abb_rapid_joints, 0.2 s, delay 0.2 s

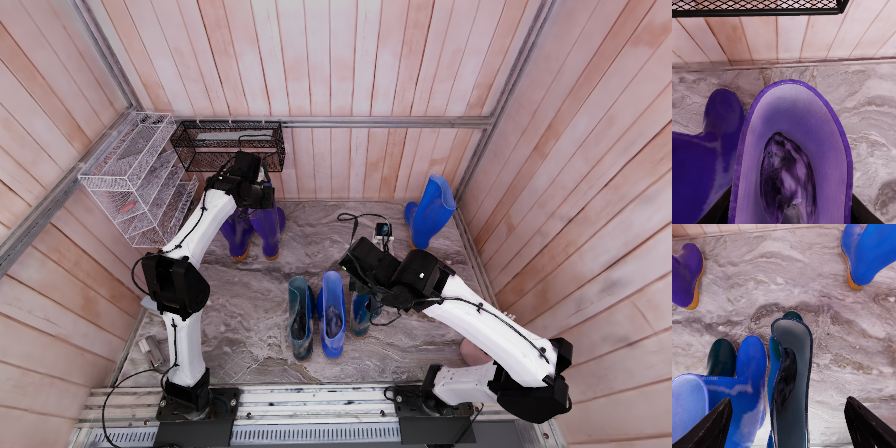R joints 56 73 90 -82 31 53, 213 -145 313, 62 1 -78, -4 -100 -5, 77. L joints -16 120 123 -57 -5 -11, 524 177 244, 60 -7 -79, -7 -100 3, 58. Camera -125 -46 900, 64 -1 -77, -1 -100 0
T_ROB_R: MoveAbsJ [56.3,73.1,89.5,-82.5,30.8,53.1], vmax, fine, tool0;
T_ROB_R: g_MoveTo 77.3;
T_ROB_L: MoveAbsJ [-16.3,120.0,123.3,-56.5,-5.1,-10.5], vmax, fine, tool0;
T_ROB_L: g_MoveTo 58.2;

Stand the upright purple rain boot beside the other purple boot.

T_ROB_R: MoveAbsJ [56.7,73.8,89.4,-83.9,33.8,54.2], vmax, fine, tool0;
T_ROB_R: g_MoveTo 77.6;
T_ROB_L: MoveAbsJ [-16.3,120.5,123.8,-56.5,-5.1,-10.5], vmax, fine, tool0;
T_ROB_L: g_MoveTo 18.0;
